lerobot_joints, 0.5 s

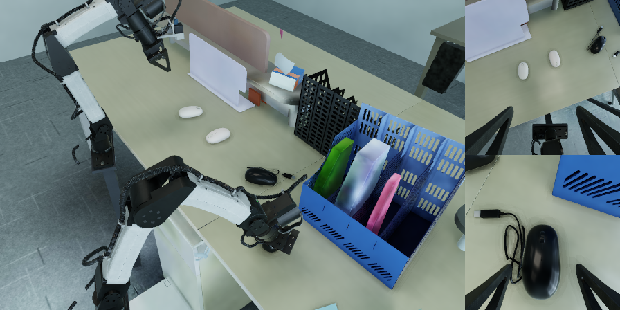R joints 3 117 73 -20 -19 -36, 459 -232 34, 40 35 -85, 68 -73 2, 94. L joints 13 77 97 -85 7 12, 270 353 312, 44 -2 -90, -1 -100 2, 94. Camera 159 -808 911, 21 71 -67, 96 -29 0
{"right_j1.pos": 2.6, "right_j2.pos": 117.0, "right_j3.pos": 73.5, "right_j4.pos": -20.1, "right_j5.pos": -19.5, "right_j6.pos": -35.7, "right_grip.pos": 100, "left_j1.pos": 13.5, "left_j2.pos": 77.0, "left_j3.pos": 97.1, "left_j4.pos": -84.9, "left_j5.pos": 7.0, "left_j6.pos": 11.8, "left_grip.pos": 100}

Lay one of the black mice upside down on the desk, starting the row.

{"right_j1.pos": 2.9, "right_j2.pos": 117.7, "right_j3.pos": 71.4, "right_j4.pos": -17.9, "right_j5.pos": -18.6, "right_j6.pos": -34.1, "right_grip.pos": 100, "left_j1.pos": 13.5, "left_j2.pos": 77.0, "left_j3.pos": 97.1, "left_j4.pos": -84.9, "left_j5.pos": 7.0, "left_j6.pos": 11.8, "left_grip.pos": 100}
